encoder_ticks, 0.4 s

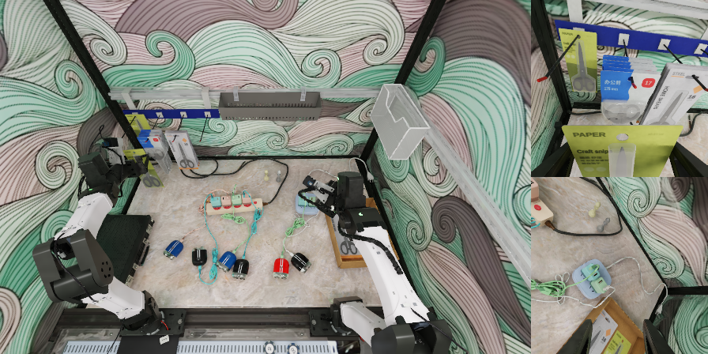R joints 5 65 60 -33 -5 -52, 346 -258 254, 78 17 -61, 58 -57 58, 46. L joints 22 92 71 4 25 1, 489 423 281, 96 -8 -29, -4 -99 13, 83. Camera -108 -69 883, 64 1 -77, 0 -100 -1
2102,2789,2734,1673,1987,1460,46,2293,3100,2852,2091,2336,2055,83

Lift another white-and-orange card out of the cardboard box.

2012,2840,2816,1502,1987,1542,46,2352,3196,2891,2208,2367,2094,78
